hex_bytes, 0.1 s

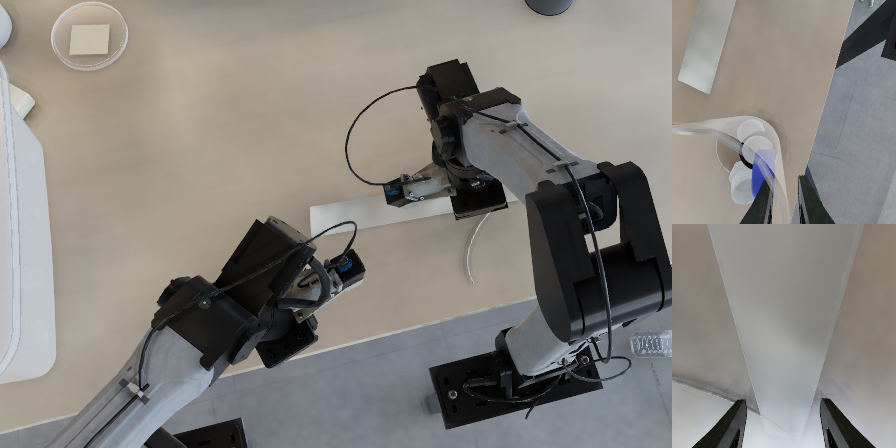R 191 966 324, 23 97 3, -18 1 98, 53. L -45 878 142, 31 94 16, 49 -1 -87, 20. Camera 978, 0 96 28, 100 0 0

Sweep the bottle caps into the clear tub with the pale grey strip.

7E27E978F8177FD7FA69C81D8087837FC7F87FFC6A
